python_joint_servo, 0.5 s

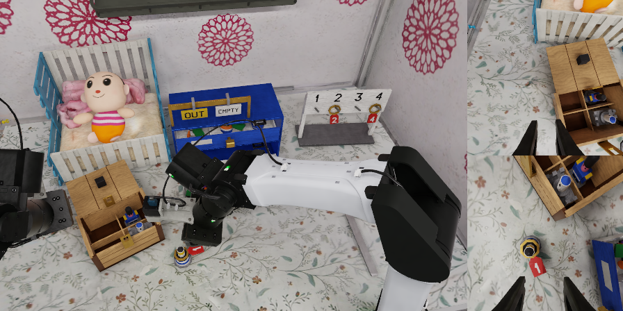R joints 50 102 74 -40 -6 -28, 252 20 94, 18 36 -92, 97 -22 10, 42. L joints -12 66 51 -41 -13 -19, 300 273 163, 60 10 -79, 17 -99 1, 21. Camera -119 2 745, 65 -12 -76, -18 -98 0
right.servo_j([0.869, 1.777, 1.295, -0.698, -0.104, -0.481])
right.gripper.move(0.042)
left.servo_j([-0.215, 1.155, 0.896, -0.714, -0.222, -0.339])
left.gripper.move(0.021)

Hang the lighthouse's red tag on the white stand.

right.servo_j([0.830, 1.968, 1.602, -1.090, -0.126, -0.905])
right.gripper.move(0.043)
left.servo_j([-0.215, 1.155, 0.895, -0.714, -0.222, -0.339])
